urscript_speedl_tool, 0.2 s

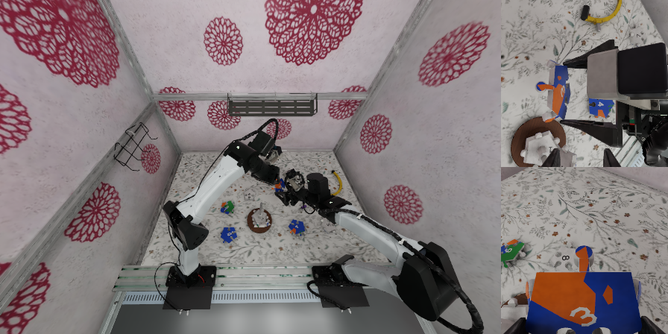R 148 618 378, -65 51 56, 70 11 71, 80. L 98 513 356, 57 81 13, 70 -39 -60, 33. Camera 799, 0 77 64, 100 0 0

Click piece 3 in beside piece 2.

speedl(in_tool([0.007, -0.002, -0.002, 0.01, 0.03, 0.01]), a=5) # right
rq_move(149) # right
speedl(in_tool([0.001, 0.000, -0.002, 0.00, 0.00, 0.00]), a=5) # left
rq_move(169) # left
